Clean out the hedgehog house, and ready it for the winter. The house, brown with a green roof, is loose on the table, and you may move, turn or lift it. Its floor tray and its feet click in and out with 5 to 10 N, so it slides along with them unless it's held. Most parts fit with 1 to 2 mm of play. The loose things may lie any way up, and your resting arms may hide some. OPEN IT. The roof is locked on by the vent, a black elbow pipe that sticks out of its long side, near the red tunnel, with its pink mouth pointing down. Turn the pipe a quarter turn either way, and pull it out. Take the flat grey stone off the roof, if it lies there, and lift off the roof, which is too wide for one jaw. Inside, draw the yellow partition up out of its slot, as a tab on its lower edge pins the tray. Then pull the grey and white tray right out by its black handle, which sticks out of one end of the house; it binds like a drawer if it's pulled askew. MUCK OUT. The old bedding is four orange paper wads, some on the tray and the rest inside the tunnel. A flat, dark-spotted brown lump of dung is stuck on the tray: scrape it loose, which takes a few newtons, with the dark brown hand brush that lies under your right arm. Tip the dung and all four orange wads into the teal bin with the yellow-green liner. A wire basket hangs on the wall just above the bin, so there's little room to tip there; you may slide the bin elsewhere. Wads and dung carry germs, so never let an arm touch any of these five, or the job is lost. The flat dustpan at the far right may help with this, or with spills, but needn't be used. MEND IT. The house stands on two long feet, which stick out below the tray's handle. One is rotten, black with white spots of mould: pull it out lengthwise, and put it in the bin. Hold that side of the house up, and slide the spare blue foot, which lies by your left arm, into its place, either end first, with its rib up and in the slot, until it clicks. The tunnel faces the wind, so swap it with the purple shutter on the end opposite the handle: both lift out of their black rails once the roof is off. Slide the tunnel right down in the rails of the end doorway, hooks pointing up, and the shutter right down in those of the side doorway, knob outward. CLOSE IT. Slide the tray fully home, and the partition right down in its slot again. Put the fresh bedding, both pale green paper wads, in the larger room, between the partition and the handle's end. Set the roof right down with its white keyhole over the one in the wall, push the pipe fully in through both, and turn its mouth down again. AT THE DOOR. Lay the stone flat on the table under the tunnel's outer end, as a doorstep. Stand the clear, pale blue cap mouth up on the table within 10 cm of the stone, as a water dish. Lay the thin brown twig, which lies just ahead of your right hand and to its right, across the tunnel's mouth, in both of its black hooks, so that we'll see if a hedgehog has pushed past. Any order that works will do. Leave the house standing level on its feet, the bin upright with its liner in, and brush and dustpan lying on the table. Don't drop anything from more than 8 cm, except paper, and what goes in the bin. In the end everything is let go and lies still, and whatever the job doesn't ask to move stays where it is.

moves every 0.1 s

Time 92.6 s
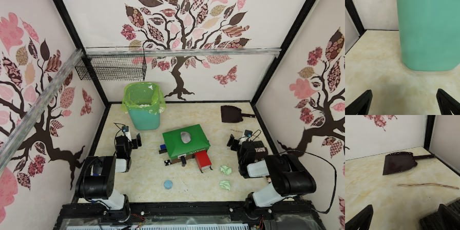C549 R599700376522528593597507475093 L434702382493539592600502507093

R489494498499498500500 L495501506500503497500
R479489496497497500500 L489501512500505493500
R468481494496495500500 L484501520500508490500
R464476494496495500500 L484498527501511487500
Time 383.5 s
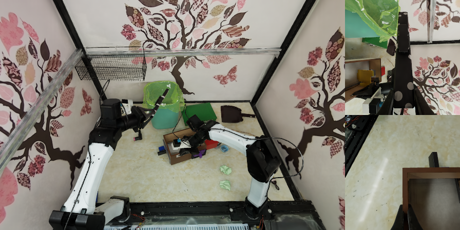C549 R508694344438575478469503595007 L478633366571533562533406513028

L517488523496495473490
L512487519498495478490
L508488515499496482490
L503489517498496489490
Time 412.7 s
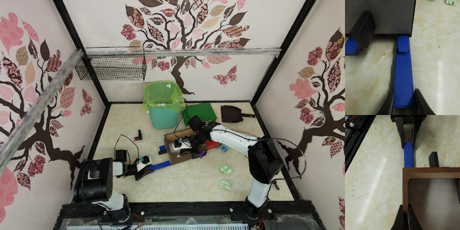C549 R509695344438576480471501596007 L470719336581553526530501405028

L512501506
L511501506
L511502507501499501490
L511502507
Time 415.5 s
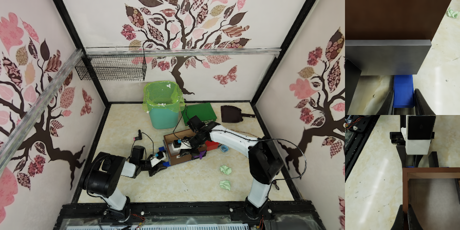C549 R509694343437575478470503595007 L488719341583551523528497404028

R485490498502494510495 L517484518513502497490
R485490498501494510495 L515484517513502497490
R482488497501493512495 L515482517514502497490
R479486496501492514495 L518480519515503496490
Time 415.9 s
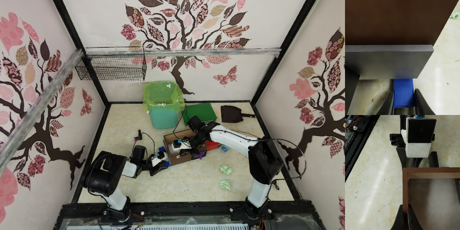C549 R509694343437575478470503595007 L489719341583551523528497404028

R478486496501492514495 L518480519515503496490
R475483494501491516495 L520478520516504496490
R472481492501490518495 L522475521517504495490
R472481492501490518495 L522475521517504495490
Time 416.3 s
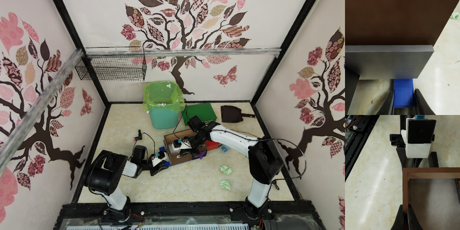C549 R509694343437575478471503596007 L490719341583551522528496404028

R471481492502490518495 L521474521517504495490
R471480492502490518495 L520474521517504495490
R474483494502491516495 L518477520516503496490
R477485495502492514495 L516480519515502497490
R480488496502493512495 L514482518514501498490
R483490498502494511495 L512485516512501499490
R486492499502495509495 L510488515511500500490
R486492499502495509495 L510488515511500500490
R489495500502496507495 L508491514510499501490
R492497501503497506495 L507493513509499502490
R494498502503497504495 L505495512508498503490
R496500503503498503495 L504497511507498503490
R498502504503499502495 L502499510506497504490
R500503505503499500495 L501502509505496505490
R501504505503499500495 L500502509504496505490
R501504505 L500502509504496505490
R501504505503499500495 L500502509504496505490
R501504505503499500495 L500502509505496505490
R501504505503499500495 L500502509505497505490
R501504505 L500502509505497505490
R501504505 L500502509504496505490
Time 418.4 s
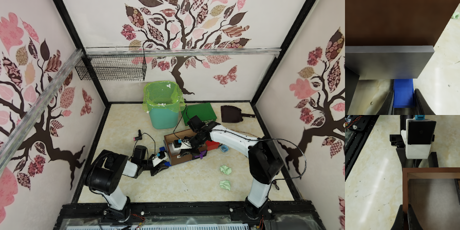C549 R509694343438575478470503595007 L490720341583551522528496404028

R501503505 L500502509504496504490
R500503504 L500502508504497504490
R500503504 L500501508504497504490
R500503504 L500501508504497504490
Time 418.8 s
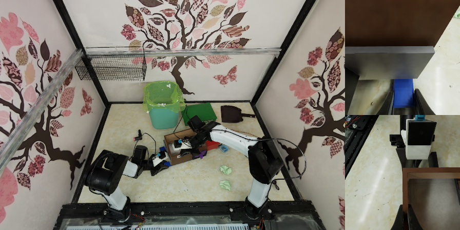C549 R509694343438575479470502595007 L490720342582552523529497404028

R500503504 L499501508504497503490
R500502503 L499501507504498503490
R499502503 L499501507504498503490
R499502503 L499501507503498503490
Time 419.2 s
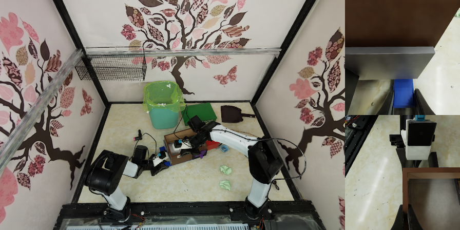C549 R509695344438575479469502595007 L490720342581553524529498404028

R499502503 L499500506503498502490
R499501502 L499500506503498502490
R499501502 L499500505503498501490
R499501502 L499500505503498501490
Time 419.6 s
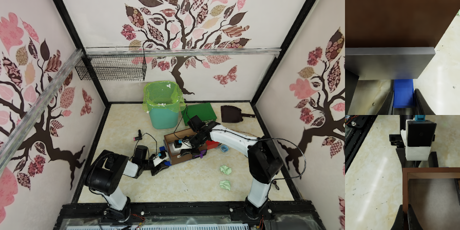C549 R510695344438576479469501595007 L490720342581554525530499405028

L499499504
L499499504
L499499504
L499499504
R499499499499502500495 L499499502501500499490
R499497498498502500495 L500499499500501498490
R499497498498502500531 L500499498
R499497498498502500531 L500500496499502497490
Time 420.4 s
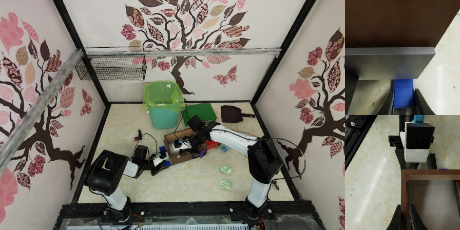C549 R508694345436574481468497595025 L490720343581554525530499405028

R501498497497502499522 L500500497499502497517
R510502493493504495500 L500500497499502497517
R512504492491504493500 L500500497499502497516
R512504492492504493500 L497503497
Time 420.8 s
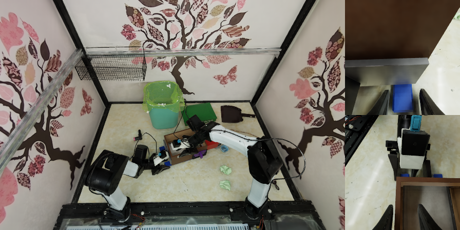C549 R506693345435573481467495594036 L492718343583551523527500404044

R511504492493503494500 L495506496
R509505493494503495500 L495507496497498501500
R507504495496502496500 L495507496497498501500
R505503497498501497500 L496506497
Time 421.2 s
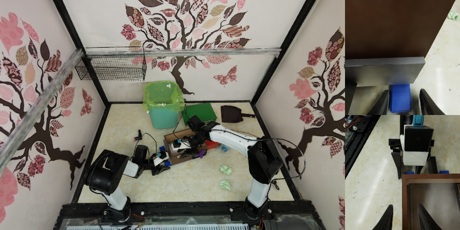C549 R508694343437574478469502595036 L492719342583551522527499404044

R504502499 L496505498
R503488500 L497503499
R502475501 L497502500
R512467497503501496500 L490495497
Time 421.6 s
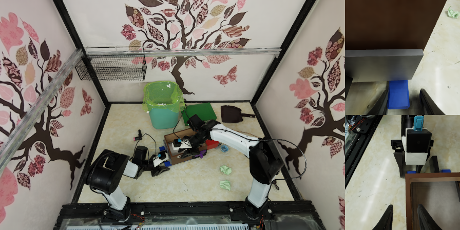C549 R509692342438575477469504595036 L491720341583551522527497404044

R522466491504502492500 L482487496
R526478488502503490500 L482485494
R532495485502503486540 L487485482496501500538
R536510484502504484540 L491490471489502501538
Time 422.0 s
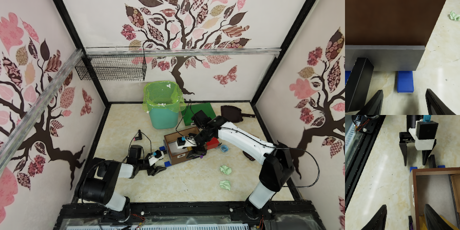C549 R516681339443580483472501596065 L485715341582551526531498405071

R542520481502504482526 L491491464485501501521
R535521484500503484505 L493493471487500501500
R535521485501503485500 L496498472484498501500
R537522485502503485500 L498502473482496502500
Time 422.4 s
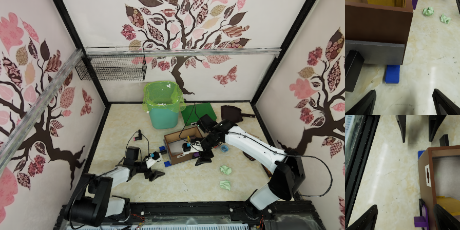C549 R526683334453587486475502597080 L483712335581554522533490406081

R544525480502504484500 L498501473481493502500
R535519485502503487500 L498501479484494502500
R534519486502503487500 L495501487486491503500
R536521485502503486500 L491500495487488504500
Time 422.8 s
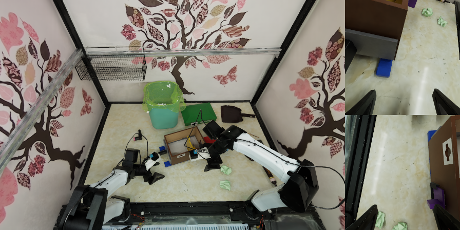C549 R536686328462592491478501598080 L482710330580557521539479410081

R543524481501504484500 L489496501488485505500
R535519485501503486500 L491496502491487505500
R536518485501504486500 L489494509492486505500
R538520484501504484500 L486490517495485505500
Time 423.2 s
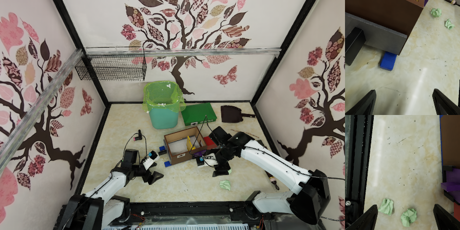C549 R547689323472596495482500598080 L480710331575561525550474417081

R545522479501504482500 L483485523497483505500
R537518483500503484500 L485486520498485504500
R537520484500503483500 L483485521499484504500
R539524484500504482500 L481485524499483505500
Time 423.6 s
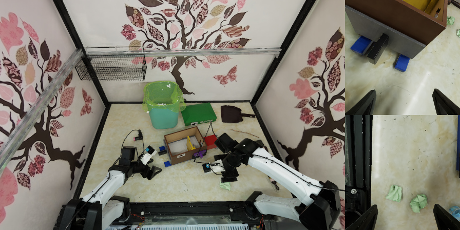C549 R557692317483599498486499599080 L476706336569564534561474425081

R543527481500504480500 L478482528500481505500
R537528485501503483500 L475480533501478506500
R529529490500502486500 L471480536500475507500
R519525494499500489500 L476484528500480506500
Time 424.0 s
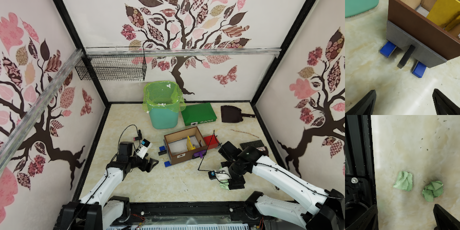C549 R567699312496600499490500600080 L470702345558567547575477438081

R510517499500499492500 L475487529499479507500
R504510502501499495500 L474492529498476508500
R503508502500499496500 L472494533497473509500
R503508500499499496500 L471494536498471510500
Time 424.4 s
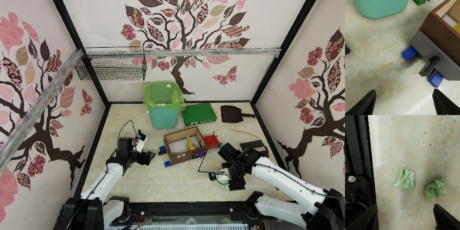C549 R568700312498600500491499600080 L463701353543572555588481456081

R503509500499499496500 L471494537498470510500
R503508499499499497500 L473494537499470510500
R502506499 L472491538501469509500
R501502500 L471490539502469509500
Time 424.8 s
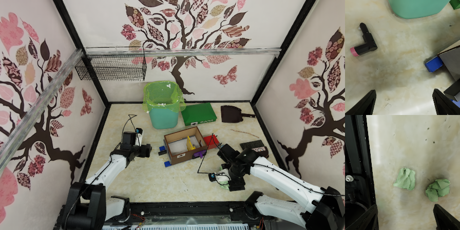C549 R569702312501600500490500600080 L456703362521579558598488482081

L469488539504468509500
L470488538505470509500
L476487529505476507500
L479488525505480506500
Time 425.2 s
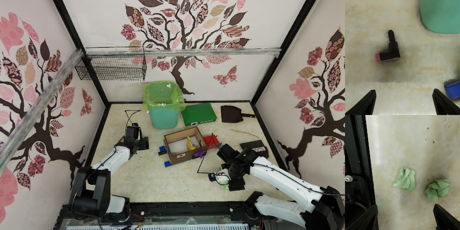C549 R569702312501600500490500600080 L449704370501580560600495506081

L482489523506483506500
L483491523505484505500
L485492521505486505500
L488489517506489504500
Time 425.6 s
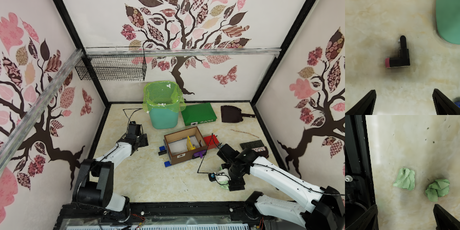C549 R569702312501600500490500600080 L445706374491580559598498517081

L490489515506491504500
L491490514506493504500
L492493515505494503500
L492494515505494503500
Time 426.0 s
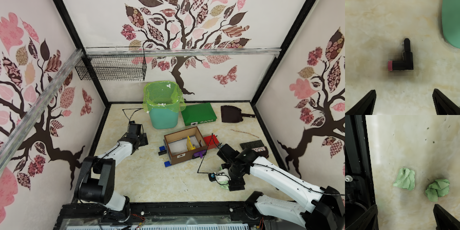C549 R569702312501600500490500600080 L444707376488580559598499521081

L492493515505494503500
L493490514505495503500
L494488513506495503500
L494487511505496503500
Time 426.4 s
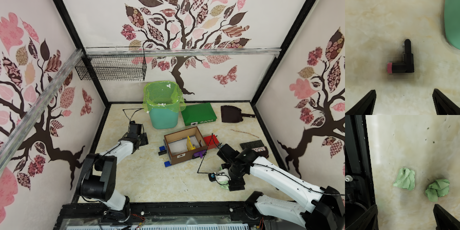C549 R569702312501600500490500599080 L444708377487580559598499522081

L494487510505496503500
L494488509504496503500
L494488509504496503500
L495490508504497503500
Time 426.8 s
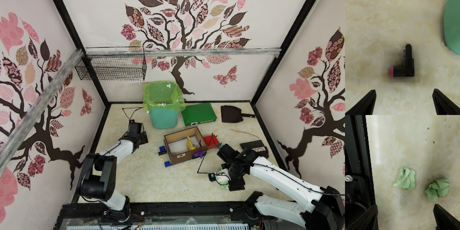C549 R569702312501600500490500599080 L443706379485578561597500524081

L497494504502498502500
L499498501
hold
hold
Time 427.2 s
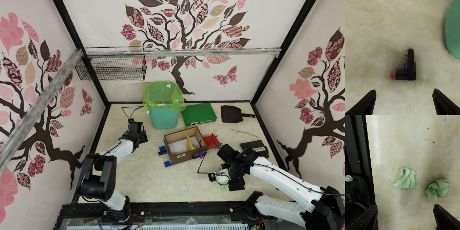C549 R569702312501600500490500599080 L442705380483576562597501526081

hold
hold
R499507500500503500500 L499511505
R499514501500507500500 L497521510
R498524501500512500500 L496531515
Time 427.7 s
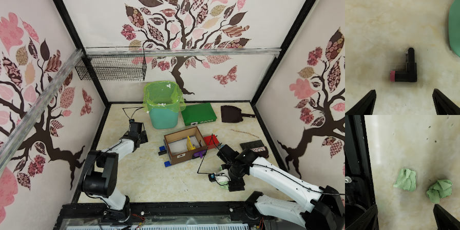C549 R569704312502600499492501600080 L442710381482578560596502526081

R496528503500516500500 L496530517502502499500
R495524505501515501500 L497522516503502499500
R493521506502512502500 L499515513504503499500
R493519506503510502500 L501512509503504499500
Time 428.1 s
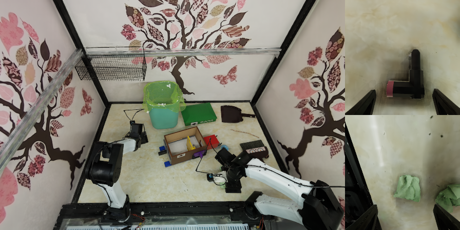C549 R569712311503600498504502600080 L441717386481577561596501527081

R494518505502508502500 L501511506502504499500
R495516504502506502500 L500511503501503499500
R496511504502505502500 L501510500500503499500
R496510504502504502500 L501508499500503500500
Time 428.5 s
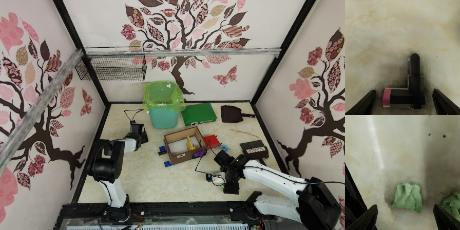C549 R568716312502600499508501600080 L440719388482576563596501527081

R497510503501503501500 L501506497499503500500
R497511502 L501506496499503500500
R498511501 L501506495498503500500
R497510502 L501506495498503500500
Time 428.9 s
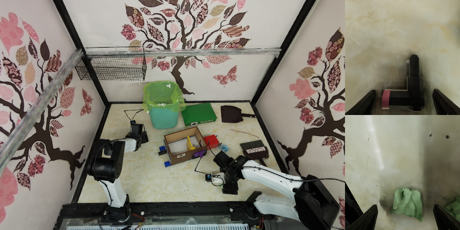C549 R568719312502600499509501600080 L441719388482576563596500526082

R498507502 L500506495498503500500
R498505502 L500505496
R498503501 L500503498
R499502500
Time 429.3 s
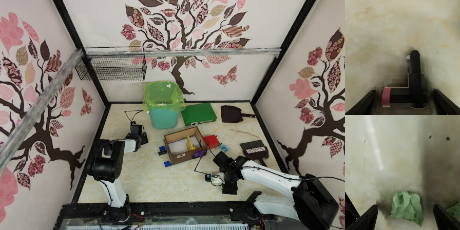C549 R568720312502600499509500600080 L441720387484577562597501524082

R499502500
R499502500
R499502500
hold
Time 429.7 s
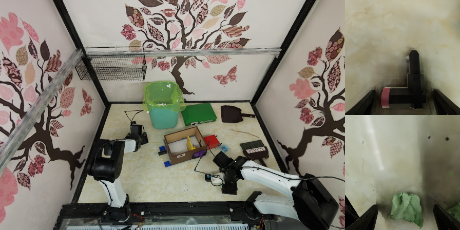C549 R568720313501600500510500599080 L441720387484577562597501524082

hold
hold
hold
R500500499500500500460
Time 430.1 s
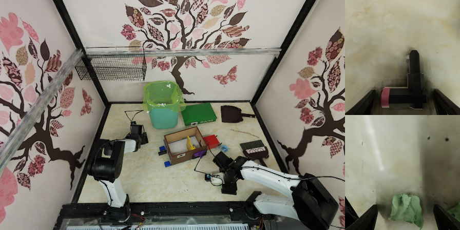C549 R568721313501600500511500599071 L441720387484577562597501524082

R500500499500500500460
R500500500500500500460
R500500500500500500460
R500500500500500500466
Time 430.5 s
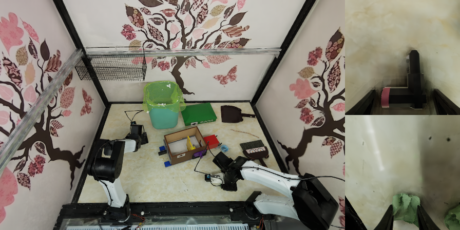C549 R568721312501600499511500599034 L441720387484577562597501524082

R500500500500500500468
R500500500500500500468
R500500500500500500468
R500488501
R499477501
R489462509502506503490
R479451517504512505490
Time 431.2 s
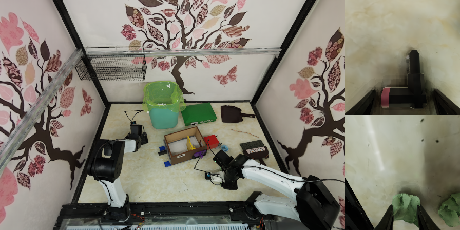C549 R566715314500600501513499599034 L441720387484577562597501524082

R471454521504519506490
R468461521503523507490
R468470520502524506490
R467473522502525507490
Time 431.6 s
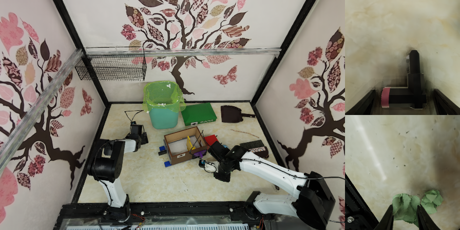C549 R556704321494600506532496595034 L441720387484577562597501524082

R474479518503520506490
R473478520504520506490
R471477522505520506490
R471476523505517506490
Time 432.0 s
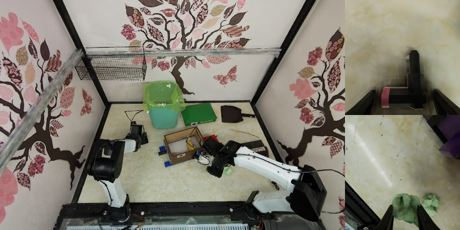C549 R548699325491599508548497588034 L441720387484577562597501524082

R470474525506518507490
R469474527507519507490
R471476526507518506490
R469475528508519506490
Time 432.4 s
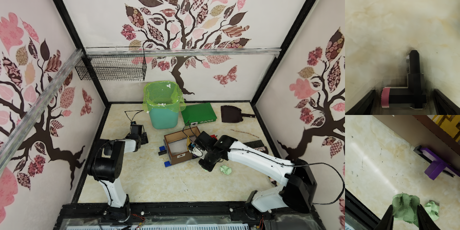C549 R539694331488598513562497579034 L441720387484577562597501524082

R468475530508520506490
R470476528508518506490
R469477530508520506490
R468478531508521507490
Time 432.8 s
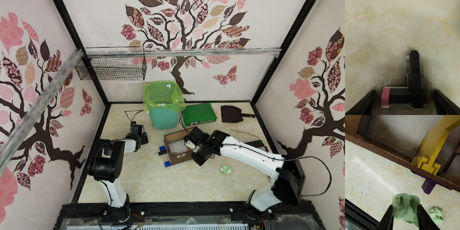C549 R529690338486597519574497567034 L441720387484577562597501524082

R471479529508519506490
R470481531508519506490
R469483532508520506490
R470484531507519506490
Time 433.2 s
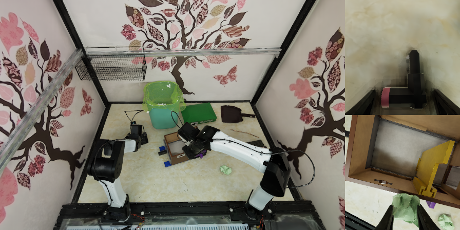C549 R520687345486596525584498554034 L441720387484577562597501524082

R473487530507517505490
R478489527506515504490
R481489526506514504490
R484490523506512503490
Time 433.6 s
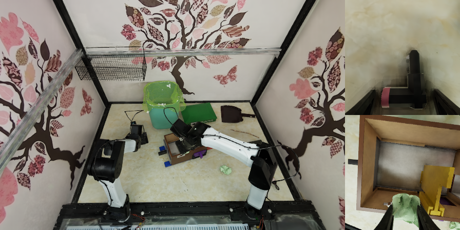C549 R513688351487595528591500542033 L441720387484577562597501524082

R487490519506510503490
R491489516506507502490
R492490515506506502490
R492490515506505501490
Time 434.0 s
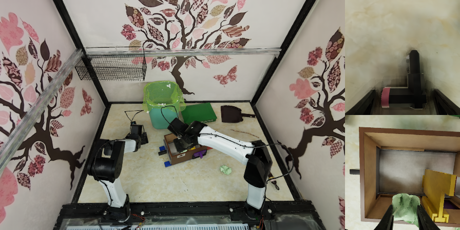C549 R511688353488595530593501536033 L441720387484577562597501524082

R491491516506505501490
R490491516506505501490
R491491516505505501490
R493490514505504501490
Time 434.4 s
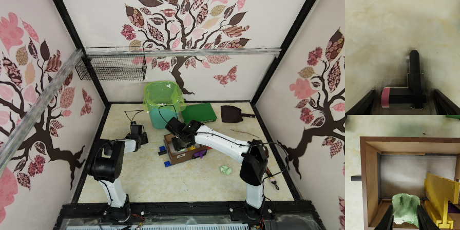C549 R508688356489594531594501533033 L441720387484577562597501524082

R495490512505503501490
R497490510505503501490
R498490510506503501490
R497489510506502501490
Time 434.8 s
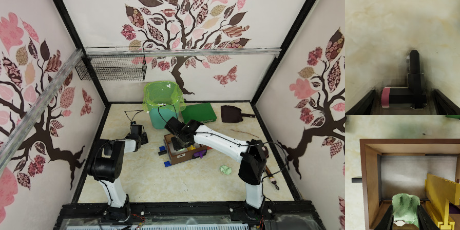C549 R508688356489594531595500532033 L441720387484577562597501524082

R497489510506502501490
R497490509505501501490
R497493506503501501490
R498498503
